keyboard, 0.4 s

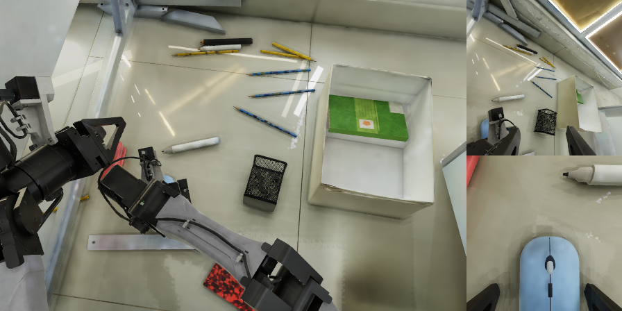R -164 824 225, -9 92 38, 97 0 24, 87. L -188 500 241, 44 48 76, 78 -63 -5, 50. Camera 845, 0 93 37, 100 0 0

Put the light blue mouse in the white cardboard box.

R> d1 s1
